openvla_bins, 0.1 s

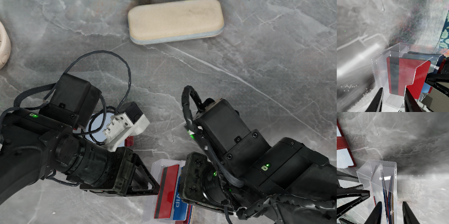R 38 121 694, -38 26 89, 90 32 29, 31. L -36 122 720, 74 42 53, 62 -12 -77, 31. Camera 752, 0 -35 -94

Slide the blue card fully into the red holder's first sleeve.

130 128 128 128 128 128 80 128 128 128 128 128 128 85
